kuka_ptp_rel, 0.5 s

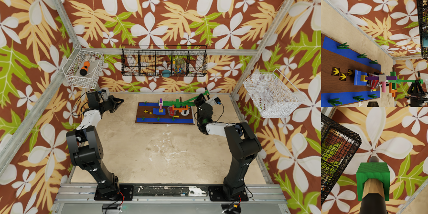R joints 18 109 57 57 27 54, 528 -212 212, 99 -16 5, -5 -57 -82, 12. L joints 17 102 74 -8 55 -42, 480 307 209, 68 -64 -34, 3 -44 90, 0. Camera -109 64 874, 63 0 -78, 0 -100 1

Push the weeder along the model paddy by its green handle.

R: PTP_REL {A1 -0.38, A2 -0.06, A3 -0.17, A4 0.09, A5 -0.32, A6 0.03}
R: GRIP(0.0)
